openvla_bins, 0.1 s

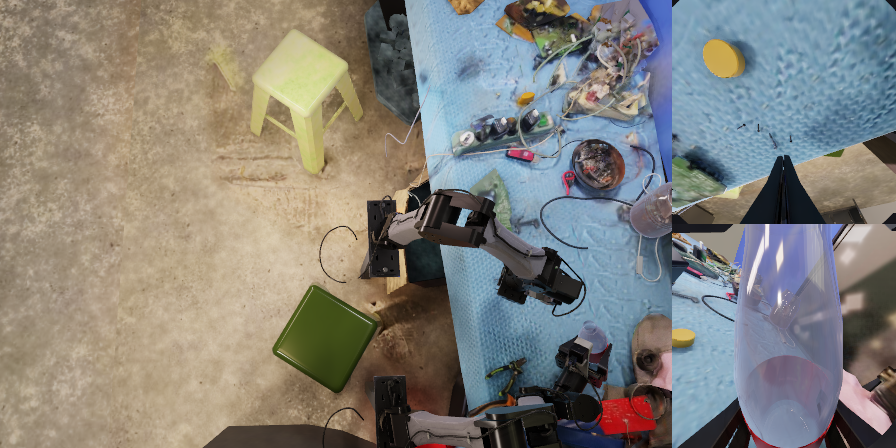R 618 283 1164, 60 -76 25, 68 33 -65, 60. L 432 153 1237, 3 24 97, -40 89 -21, 3. Camera 1290, 0 -22 -97

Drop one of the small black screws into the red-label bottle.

128 128 128 128 128 128 147 130 127 112 125 140 136 0
